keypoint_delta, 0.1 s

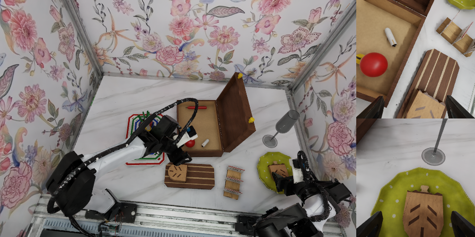R 454 814 262, -14 59 80, 98 -3 19, 85. L 41 776 335, 64 76 9, 38 -21 -90, 77. Camera 899, 1 84 54, 100 -2 0

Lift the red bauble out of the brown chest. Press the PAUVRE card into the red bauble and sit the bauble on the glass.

R492488497472509461446510502 L516496508481525525444525492
